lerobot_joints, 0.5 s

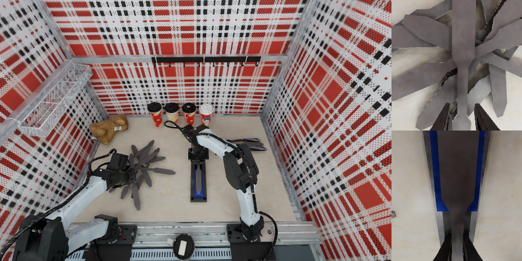R joints 35 118 97 -70 0 35, 320 -81 81, -2 0 -100, -1 -100 0, 13. L joints -11 64 34 -38 -5 -29, 239 269 68, 40 0 -92, 29 -95 13, 29. Camera -131 -67 883, 64 0 -76, -1 -100 -1
{"right_j1.pos": 34.6, "right_j2.pos": 117.8, "right_j3.pos": 96.7, "right_j4.pos": -69.7, "right_j5.pos": -0.2, "right_j6.pos": 35.1, "right_grip.pos": 15, "left_j1.pos": -11.3, "left_j2.pos": 63.6, "left_j3.pos": 34.4, "left_j4.pos": -37.6, "left_j5.pos": -4.6, "left_j6.pos": -29.2, "left_grip.pos": 32}

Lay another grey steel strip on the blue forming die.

{"right_j1.pos": 30.2, "right_j2.pos": 116.1, "right_j3.pos": 104.5, "right_j4.pos": -79.2, "right_j5.pos": -0.3, "right_j6.pos": 40.8, "right_grip.pos": 0, "left_j1.pos": -11.0, "left_j2.pos": 66.5, "left_j3.pos": 30.2, "left_j4.pos": -29.0, "left_j5.pos": -4.1, "left_j6.pos": -29.6, "left_grip.pos": 30}
